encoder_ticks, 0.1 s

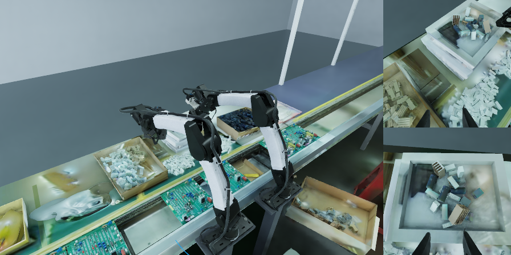R joints 10 119 103 -34 4 4, 550 -68 161, 65 6 -76, 9 -100 0, 36. L joints 13 114 100 -46 37 44, 498 168 185, 53 -49 -69, -67 -74 2, 36. Camera -310 550 824, 67 -48 -56, -58 -82 0
2167,3403,3220,1663,2095,2093,36,2194,3351,3191,1525,2469,2547,36

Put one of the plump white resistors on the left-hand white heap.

2173,3410,3235,1668,2100,2103,35,2189,3355,3206,1530,2486,2554,35
